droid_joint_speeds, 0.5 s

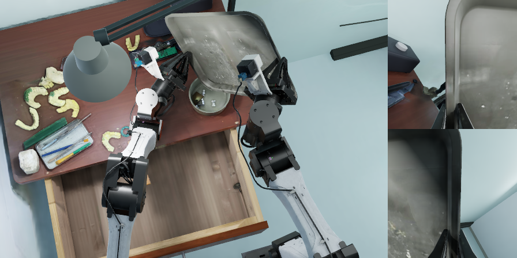R joints 8 73 62 8 43 -38, 402 -289 375, 82 -57 -4, -42 -65 63, 14. L joints -25 152 102 60 25 -50, 590 -117 137, 64 -75 16, -61 -37 70, 15. Camera 9 19 1354, 29 -8 -95, -27 -96 0

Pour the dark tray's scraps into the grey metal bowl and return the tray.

[0.01, -0.01, -0.03, 0.05, 0.00, -0.04, 1.00, 0.00, 0.01, 0.00, 0.04, -0.02, -0.02, 1.00]
